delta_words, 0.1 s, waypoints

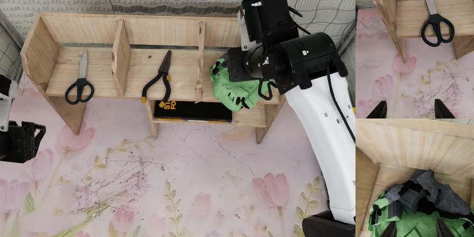R 135 499 394, -7 80 60, 99 -1 12, 45. L -312 505 242, 7 76 65, 99 1 -11, 53. Camera 819, -2 89 46, 100 2 0

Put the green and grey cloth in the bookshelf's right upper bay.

R up 20 near 5 tipaway 1 open 1 L right 0 tipaway 0 open 1
